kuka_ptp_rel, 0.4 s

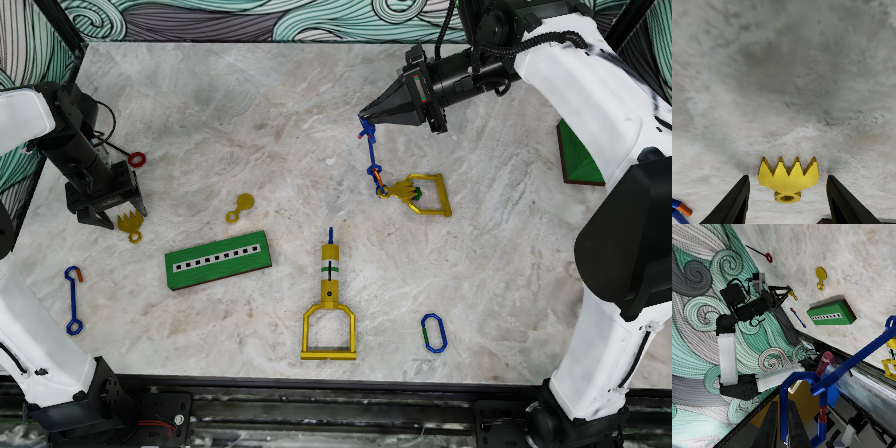R joints 15 116 108 -66 -64 49, 376 -49 236, -12 90 -42, -49 -42 -76, 6. L joints 13 118 81 -64 2 -15, 323 374 18, -18 -9 -98, 46 -89 0, 55. Camera -2 -18 698, 42 3 -91, 2 -100 -2

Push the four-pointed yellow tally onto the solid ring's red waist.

R: GRIP(0.0)
L: PTP_REL {A1 0.01, A2 -0.05, A3 0.05, A4 -0.10, A5 0.04, A6 -0.06}
L: GRIP(52.4)
